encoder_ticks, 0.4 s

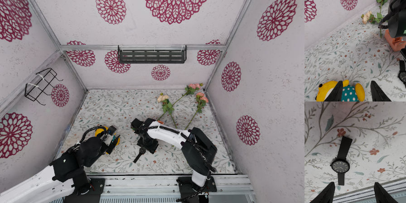R joints 52 105 75 -61 -9 82, 177 -31 64, -12 7 -99, -49 -87 0, 62. L joints -52 39 31 -23 -26 4, 215 142 195, 82 -34 -46, -51 -81 -29, 44. Camera -61 -60 797, 64 -1 -77, -1 -100 0
2640,3242,2900,1350,1946,2981,62,1453,2497,2402,1785,1753,2092,44

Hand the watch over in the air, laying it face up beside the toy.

2661,3325,3012,1288,1950,2755,62,1459,2498,2384,1780,1759,2100,43
